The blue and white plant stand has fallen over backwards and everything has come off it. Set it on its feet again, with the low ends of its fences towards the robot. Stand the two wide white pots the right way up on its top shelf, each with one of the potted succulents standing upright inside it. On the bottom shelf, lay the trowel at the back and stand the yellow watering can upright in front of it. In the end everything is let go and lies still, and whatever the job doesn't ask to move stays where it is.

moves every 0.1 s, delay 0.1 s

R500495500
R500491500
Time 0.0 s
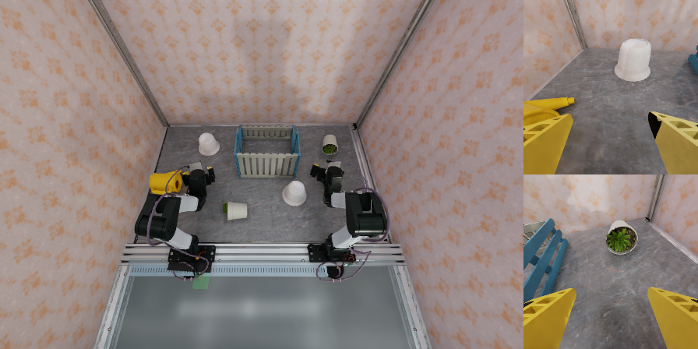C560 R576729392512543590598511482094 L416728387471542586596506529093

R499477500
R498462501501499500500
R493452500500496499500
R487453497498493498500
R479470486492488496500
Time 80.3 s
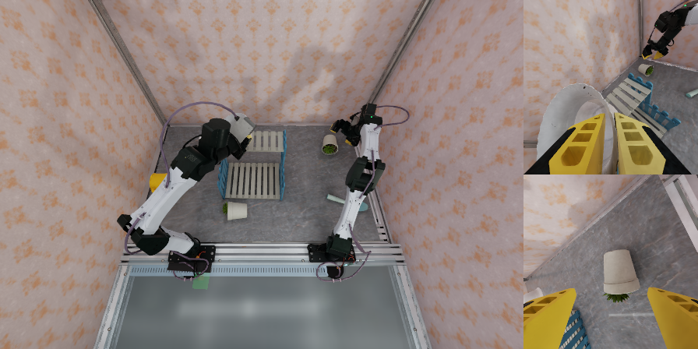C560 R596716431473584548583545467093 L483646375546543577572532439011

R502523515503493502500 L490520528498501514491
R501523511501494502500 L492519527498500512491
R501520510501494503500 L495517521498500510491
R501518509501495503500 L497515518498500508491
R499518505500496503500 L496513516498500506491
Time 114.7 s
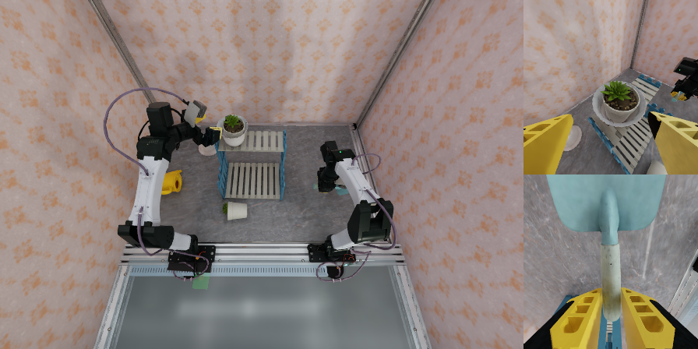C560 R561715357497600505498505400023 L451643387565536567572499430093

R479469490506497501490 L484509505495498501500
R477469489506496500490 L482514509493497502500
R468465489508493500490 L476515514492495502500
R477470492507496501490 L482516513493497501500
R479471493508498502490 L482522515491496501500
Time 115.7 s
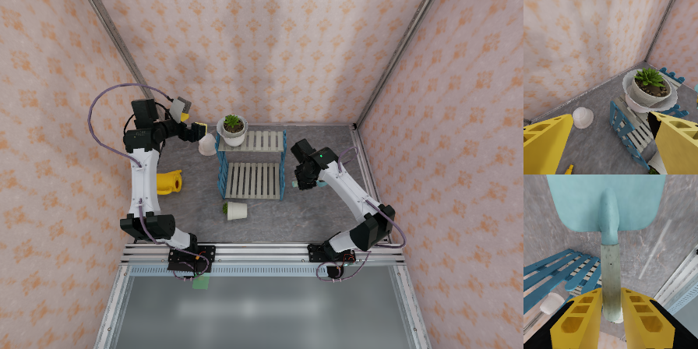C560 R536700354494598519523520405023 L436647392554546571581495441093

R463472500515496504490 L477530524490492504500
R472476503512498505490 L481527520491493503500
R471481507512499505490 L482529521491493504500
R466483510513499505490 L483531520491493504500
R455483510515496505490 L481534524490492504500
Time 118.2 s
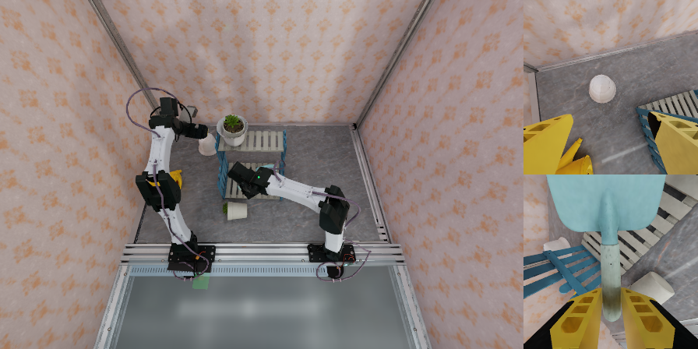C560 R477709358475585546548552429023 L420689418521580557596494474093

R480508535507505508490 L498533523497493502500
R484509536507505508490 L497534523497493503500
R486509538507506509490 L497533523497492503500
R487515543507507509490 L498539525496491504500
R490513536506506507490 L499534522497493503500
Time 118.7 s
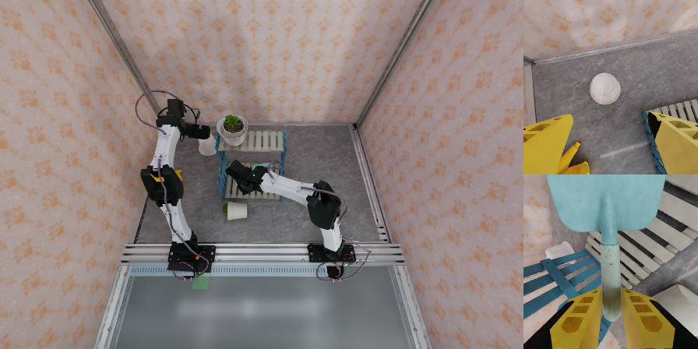C560 R472718368475583550542556428023 L419698423515583554598495480093

R492515534506506506490 L498535520497493503500
R492511531506506507490 L497531519498493503500
R493512532506507507490 L497531520499493503500
R495513530506507506490 L498531520499493503500
R497511528505507506490 L499530518499494502500
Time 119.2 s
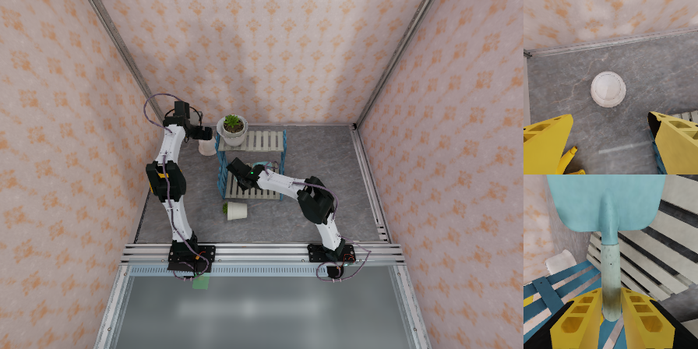C560 R471726377476581553537558427023 L419707427509586551599497486093

R496504522505505506490 L499524515499495502500
R497503519505505506490 L499522514499495502500
R497503518504505506490 L499521514500496502500
R498506518504505505490 L500522513499496502500
R499508518503505505490 L500524513499496501500
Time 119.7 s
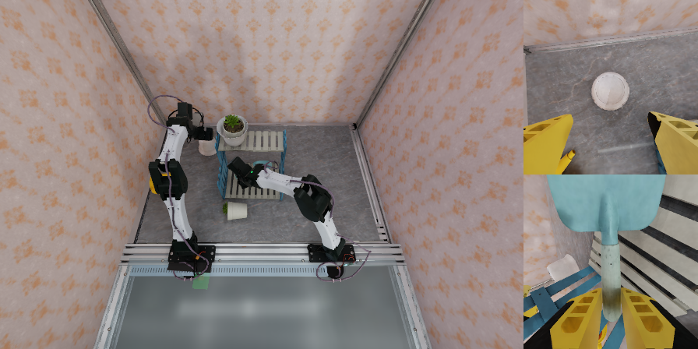C560 R471729381476580555534560428023 L418710429506586550599499490093

R500508518503505505490 L500525512499496501500
R500506518504506505490 L500525512499496502500
R499505515503505505490 L501522511499496502500
R498503513503504504490 L501522510499497501500
R498502511503504504490 L501521509
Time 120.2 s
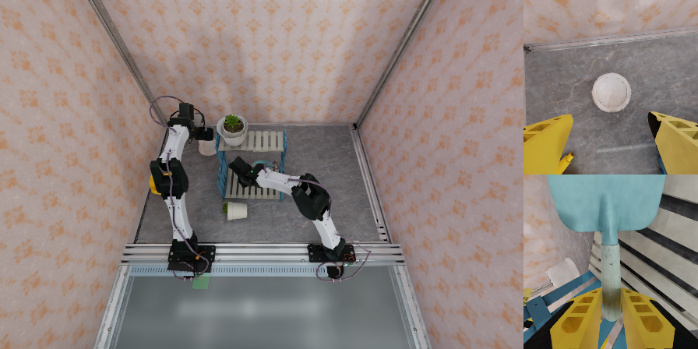C560 R471731383476579556532561427023 L418713430504587550600500492093

R499500511503504504490 L500519509
R499499511503504505490 L500518509
R499500511503504505490 L500519508
R499500510503504504490 L500517507
R499501507502503502490 L501510504
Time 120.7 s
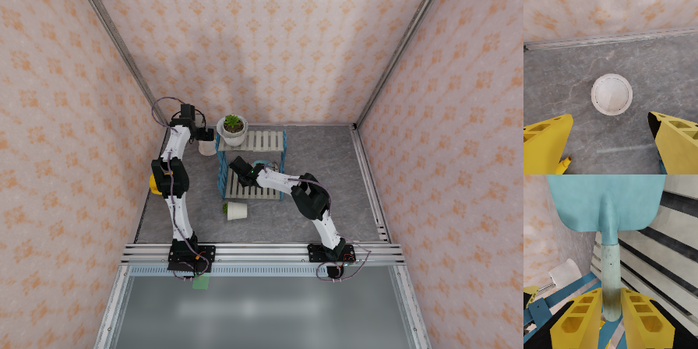C560 R471732385476578558529563428023 L418716431504587549600500493093

R499500503 L501503502
hold
R499498500
hold
hold
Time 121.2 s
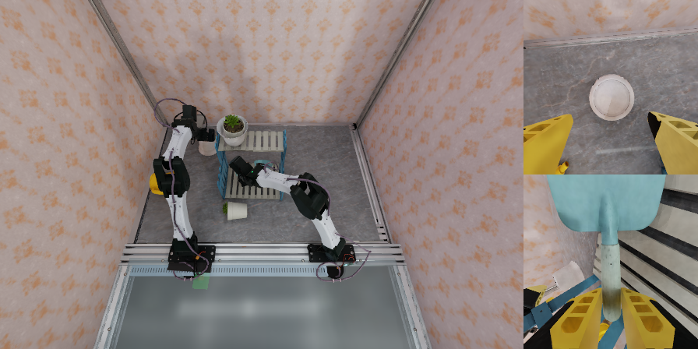C560 R471732386476577559527564428023 L419718432503587549600500494093

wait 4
R500501499499500499490 L500503500
R500503499498501498490 L501506501
R500508499497502497490 L502515505499500501500
R500512499496502496490 L503522508
R501510498497502496490 L503523508
R502509498497501497490 L502524509
R502507498498501498490 L501519509
R501507498 L500516510
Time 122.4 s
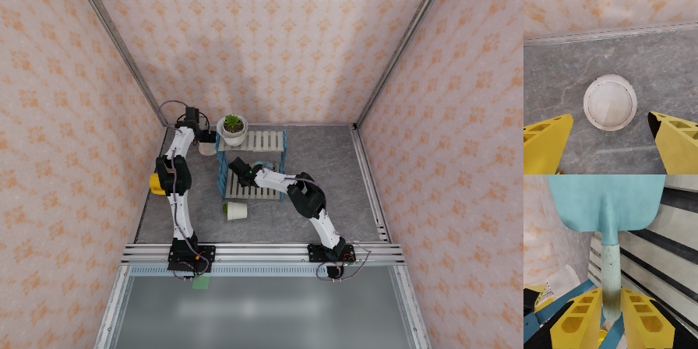C560 R471736387479579558527562426023 L419724434502588548600501494093

R501508498 L500513510
R501508498 L500510509
R501508498 L500508509
R501509498 L501506510
R501510498 L501507510
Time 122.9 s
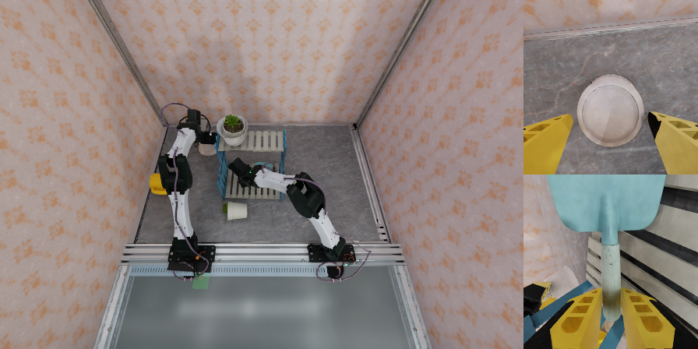C560 R471737387480579558527561426023 L419728436502588547600501494093

R501510498 L501506509
R501509498 L501504507
R501508498 L501501507
R501507498 L501500506
R501507498 L501500506
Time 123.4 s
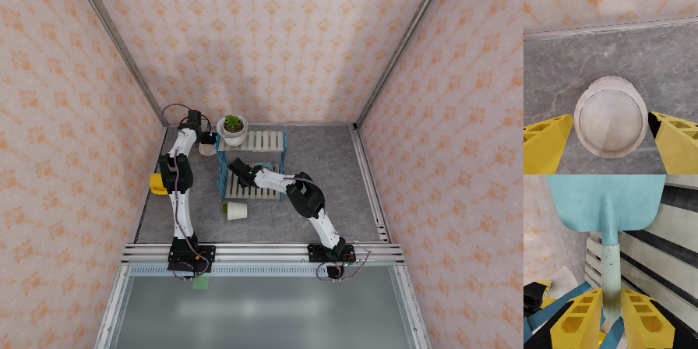C560 R471738387480579558527561426023 L419730437502588548600501494093

R501507498 L501502504
R501506498 L500502502
R500505498
R500505498
R500505498
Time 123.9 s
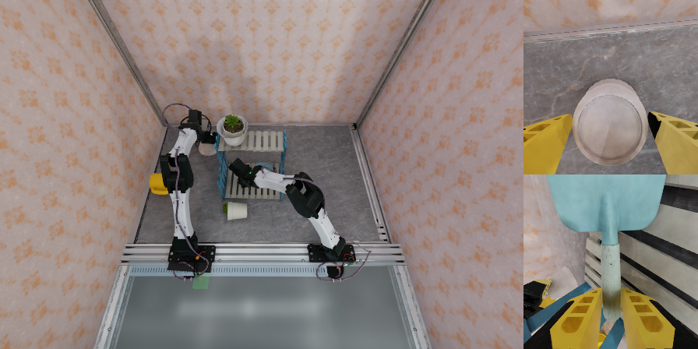C560 R472738387480579558526561426023 L420730438502587548600501494093

R500505497
R500505497
R500505497
R500504497
R500504497
R500504497
R500504497
R500504497499499499515 L500499500500500500493
R500504497499499499515 L500499500500500500493
R500503497499499499513 L500499500500500500486
R499496499 L500499500500500500486
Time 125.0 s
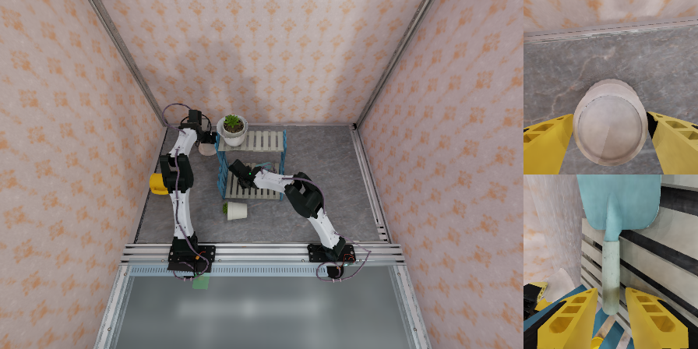C560 R472740387481579558527561425036 L420730438502587549600501494086

R499496500 L500500500500500500486
R499496499 L500500500500500500493
R499496499 L500499500500500500493
R499497499 L500500500500500500493
R499497499
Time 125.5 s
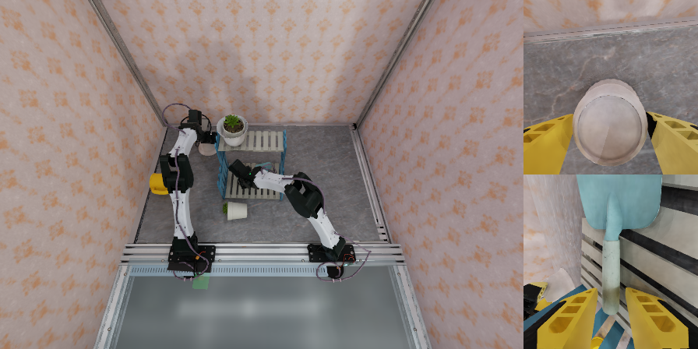C560 R472740386481579558527561425036 L420730438502587549600501494085

R499497500
R499497500
R499497500
R499497500
R500496500
R500497500
R500497500
R500497500
R500497500
R500497500
R500497500
R500493497 L500492500
R502489495 L500485500
R504478488 L499466495499499499490
R506466480 L499454488497497499490
R510463479503500499500 L498453477494495498490
R511462485507501499500 L498457468493494497490
R513468491509502498500 L497464462491493496490
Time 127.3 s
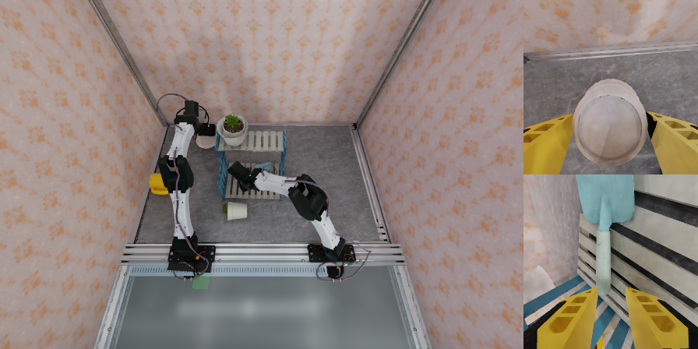C560 R472736379480581555532558425036 L420716440502585552600500496085

R517480497512502495500 L497458458492492496490
R519486501515502492500 L497442459497492496490
R518488504518501491500 L496433460501491496490
R514482507521500492500 L494430459502491496490
R511477508523499493500 L492435458502490496490
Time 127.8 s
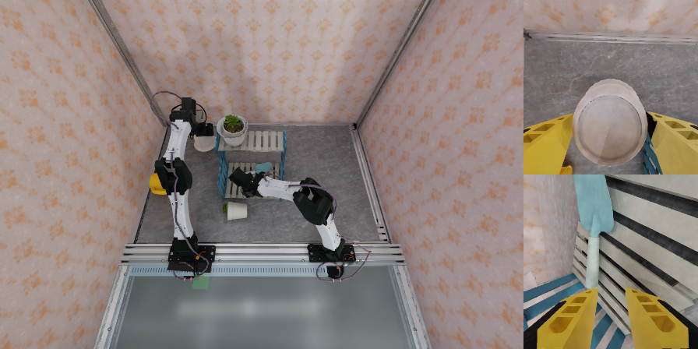C560 R478736373487580558540558429036 L420707430502589545600496505085

R509472509524499494500 L491443458501490496490
R508470508525498494500 L490447456501489496490
R508470507525498493500 L490448455502489496490
R508470506524498493500 L490450455502489496490
R507468503524498493500 L490452454502489496490
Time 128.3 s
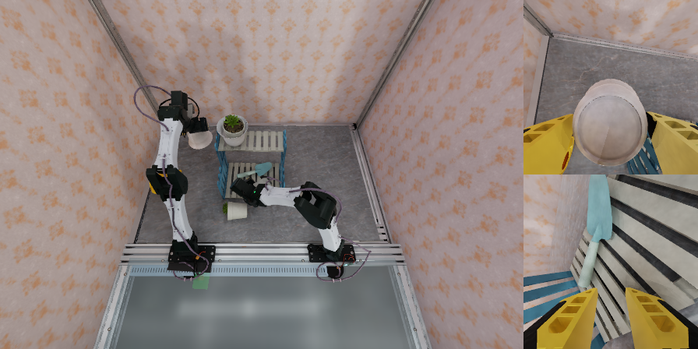C560 R482736370492571570555562443036 L418689420501587549598490515085

R507466501523497493500 L490456454503489496490
R506465499523497494500 L491460454502490497490
R506462496523496495500 L492459453504490496490
R506460493524496495500 L492458453505490496490
R505459492523496496500 L492462455505490496490
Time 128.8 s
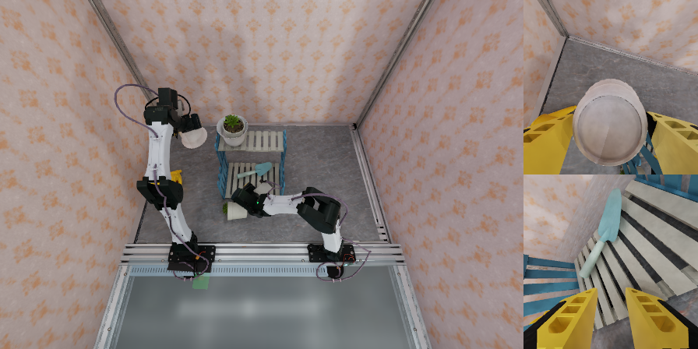C560 R484733364491560579569561461036 L415674409499584555595485526085

R507451486524495497500 L496459453507490495490
R510445480526494498500 L499458450508490493490
R513440476526492501500 L505458446510491491490
R512437476525492504500 L511457444511492490490
R509443478522491506500 L518463447511494488490
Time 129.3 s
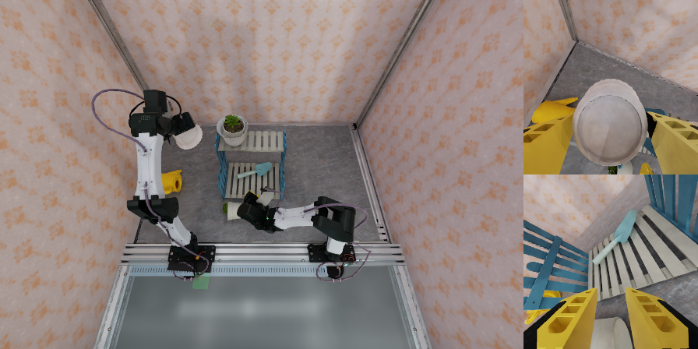C560 R487723352480545587579560487036 L415659394498577564591475534085

R506449479519490507500 L524467453511497487490
R504459482516492507500 L524477462508499488490
R504461483514492506500 L528478467509501488490
R504461483513491505500 L531479467509502486490
R505462483512491504500 L532478468510503486490
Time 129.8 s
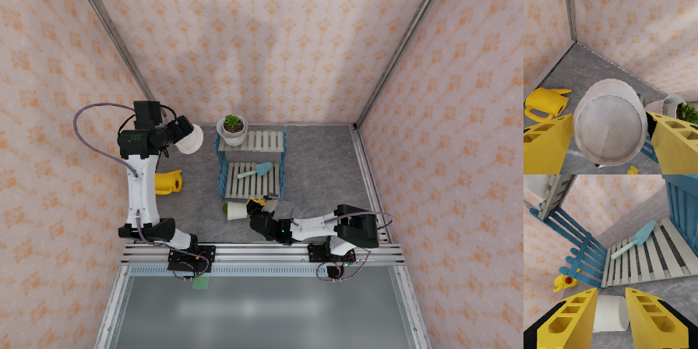C560 R488713341463531587579560512036 L421649380502570571585461536085

R506461484512492504500 L534474467512504484490
R506461485512491504500 L535473468514505483490
R507464488510492504500 L534476471513505484490
R505458486509492506500 L535476473513506483490
R503452482508491508500 L535476475514507482490
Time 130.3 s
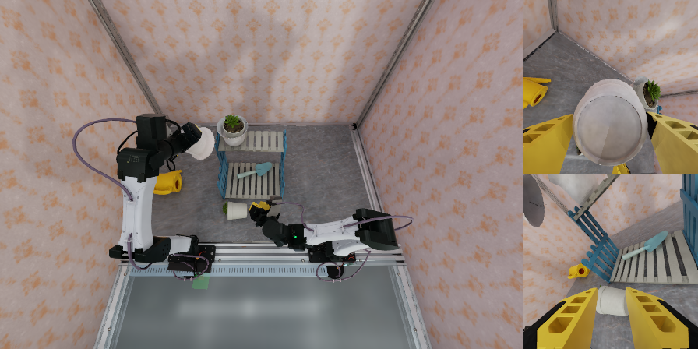C560 R490703334450523584577556530036 L433644368516562577579445527085

R502456482507491508500 L530480479512506484490
R503456483506491507500 L528480480512506484490
R503457483506492506500 L526479482512506483490
R502455481505491506500 L526480482512507483490
R503448482504491507500 L526480483512507483490
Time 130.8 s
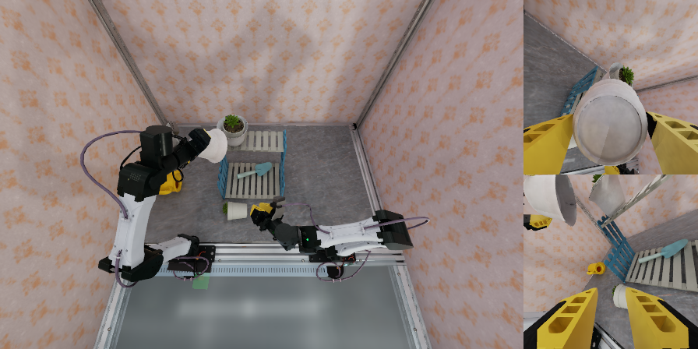C560 R490690326438514577568559544036 L445641361532551580570431516085

R504442484503491508500 L527480484513508482490
R506441484503491509500 L527481485512508482490
R505457489503494507500 L518482489510505486490
R506459493504494505500 L519481490510505485490
R508455496505494505500 L520483491510506485490
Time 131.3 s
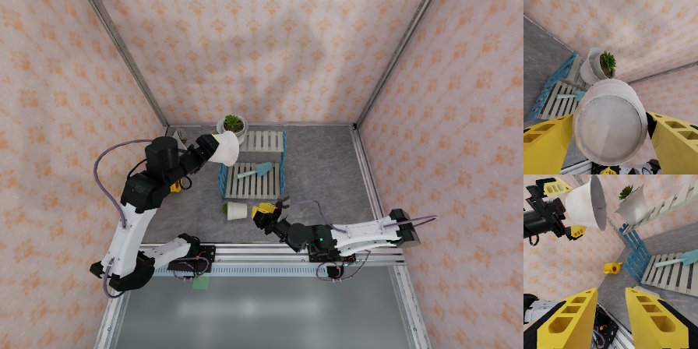C560 R491674319428507569558561554036 L455640356546540579559419506085

R510443496506492507500 L524487490510507483490
R510449499505494508500 L515485492510504486490
R512451502505496508500 L517484493510505485490
R513453504506497507500 L519484494510505484490
R517446505507496508500 L524488494509507483490
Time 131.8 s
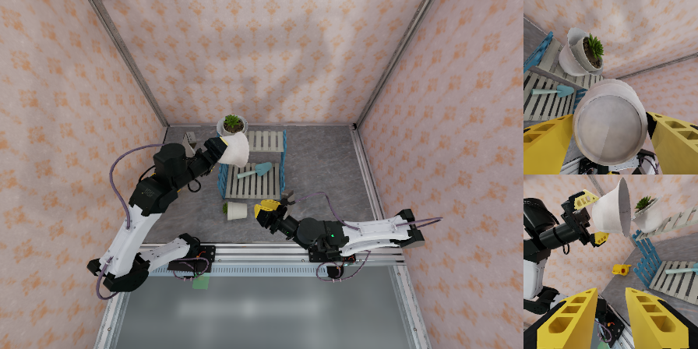C560 R493662316421502562551559563036 L464641354557530576548412499085

R516451505506498509500 L516487494508505486490
R518450505507498510500 L516485496508505485490
R518450505509498509500 L518484495509506484490
R521444507510498510500 L524488494508508483490
R519450506508498510500 L517487493508506486490
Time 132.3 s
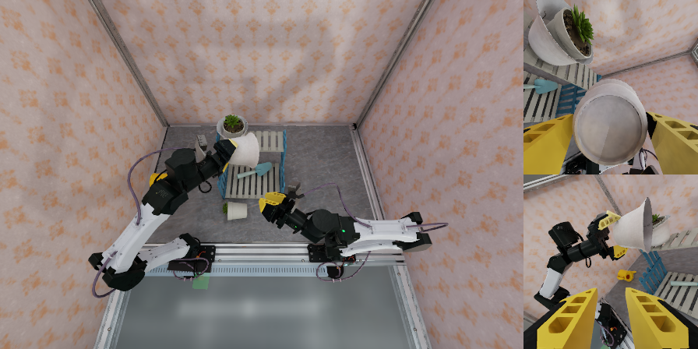C560 R497649317419495558545556569036 L473644355565522573537407495085

R523449506509499511500 L516484493508506485490
R525451508511500511500 L518484494508507484490
R530446510514501512500 L523489495507508484490
R537445514515503515500 L528492495507510483490
R542446514517505517500 L532493494507511482490
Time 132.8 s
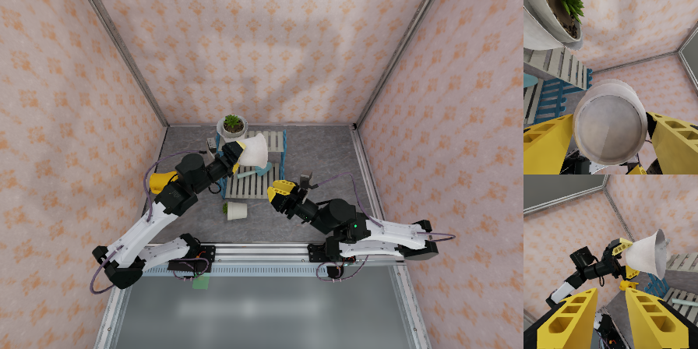C560 R503637322419484556542552575036 L481646356571512570524403492085

R538452511515504516500 L527491493507510484490
R537466512514506516500 L527488491507510483490
R537480516513508515500 L527485490508510482490
R531488514511508513500 L523486489508509484490
R523498509509505510500 L520489488507508485490
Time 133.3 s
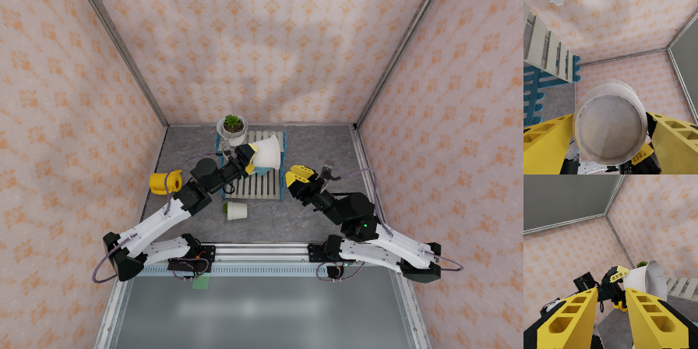C560 R517631330428469562546546576036 L492650356577501563510401489085

R515500502508502509500 L515486487507506485490
R514505502507502508500 L513485487507506486490
R514502503507502509500 L511487489507505488490
R515495501507502510500 L507488491506503489490
R514490498506501510500 L505490491506503491490
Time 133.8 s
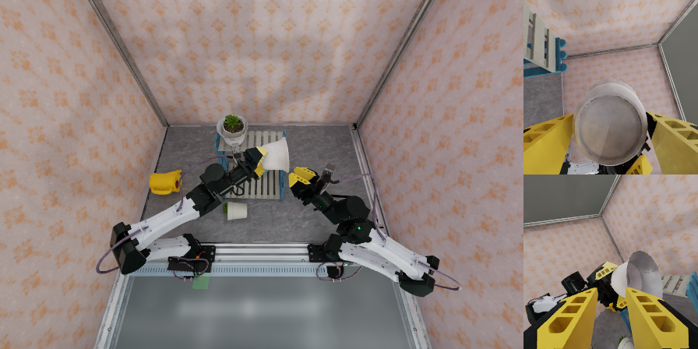C560 R519641334430469565550543575036 L500650354581491558498401486085

R512487496506500510500 L502490491505502492490
R512486496506500510500 L500491493504501493490
R511488498505500510500 L500492493504501493490
R511488498505500509500 L500494493504501494490
R511487497505500510500 L501496494503501494490
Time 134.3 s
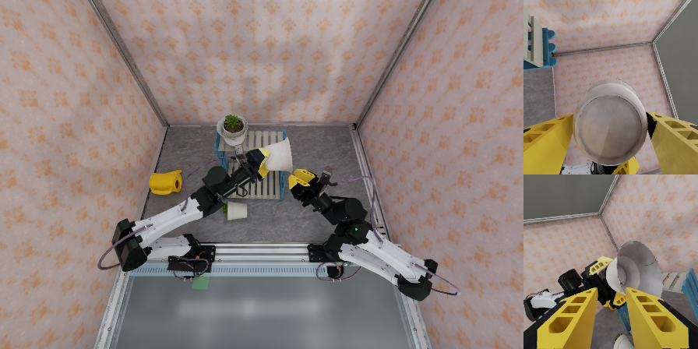C560 R520645335429469564550542576036 L503649353582485556492402484085

R511487497505500510500 L500496494503501495490
R511484496504501510500 L499495494503501495490
R511481497504501510500 L497495494503500496490
R512480497505501510500 L497494494503500496490
R512480498504502510500 L496495494503500497490
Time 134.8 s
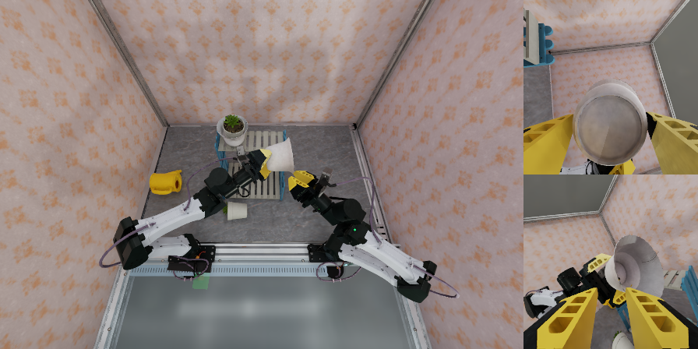C560 R520647335429470563550542576036 L504650352581483555490402484085

R511480497504501510500 L496495495503501497490
R511480497504501510500 L496496495503501497490
R510481497504501509500 L497495495503501497490
R508485498504501507500 L497493495502501498490
R505490499503501505500 L497492496
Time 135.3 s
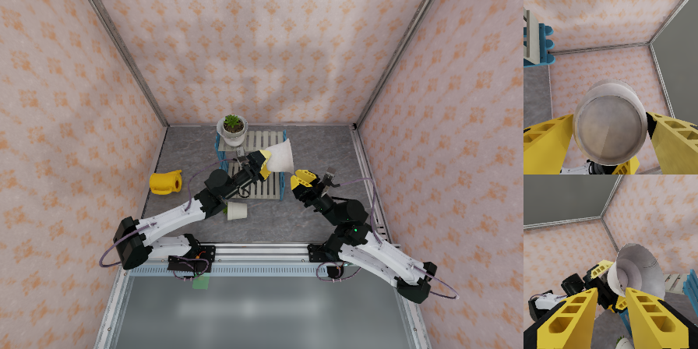C560 R521644334431465563548543577036 L504650352581481555489402483085

R503495500502501503500 L497493496
R502498500 L497494497
L498495498
L499498499
R500502501
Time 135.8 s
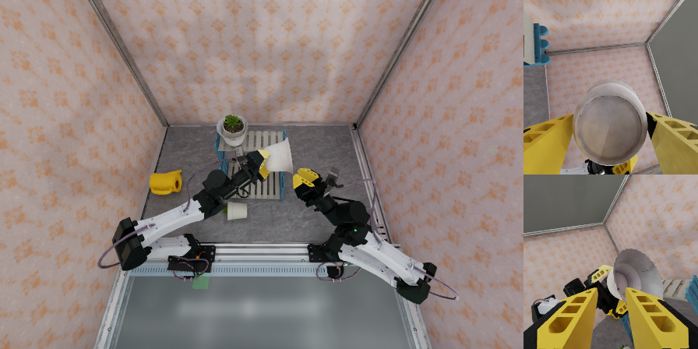C560 R523642334433460562546543578036 L503649351581480555487402482085

R499502501
R499502501
R499502501
R499502500
R499502500
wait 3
R498501502499500499510
R497501504499500499510
R493499508499499500506
R489498513
R486496515
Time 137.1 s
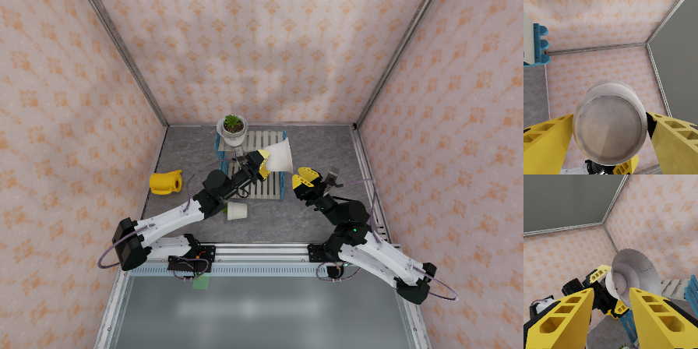C560 R522642335433461563547543577046 L503649351581480555487402482085

R485490512500497501500
R486482508502496503500
R489475505503496504500
R493473502504497505500
R495473500505497505500
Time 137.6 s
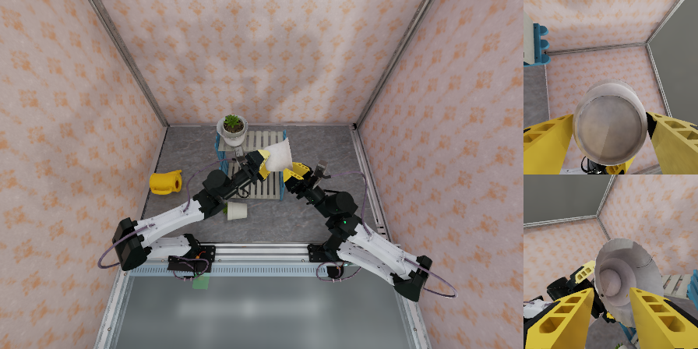C560 R516645342432467565549545575046 L503649351581480555487402482085

R496475500504498505500
R495476501504498504500
R494477502504498504500
R494478502504498504500
R493479502504498504500
